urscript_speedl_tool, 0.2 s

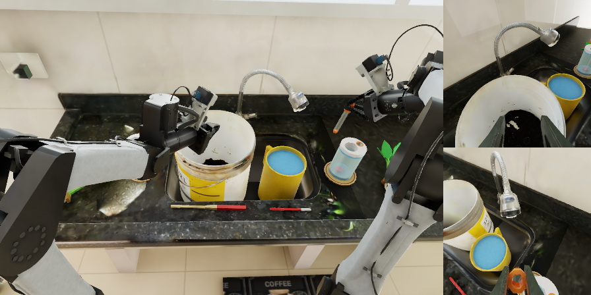R 359 425 590, -48 58 66, 82 2 58, 18. L -12 456 532, 58 31 75, 76 11 -64, 40. Camera 702, 3 71 70, 100 -4 0

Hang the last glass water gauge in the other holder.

speedl(in_tool([-0.046, 0.112, -0.065, -0.25, 0.02, -0.12]), a=5) # right
rq_move(221) # right
speedl(in_tool([0.000, 0.000, 0.000, 0.00, 0.00, 0.00]), a=5) # left
rq_move(144) # left
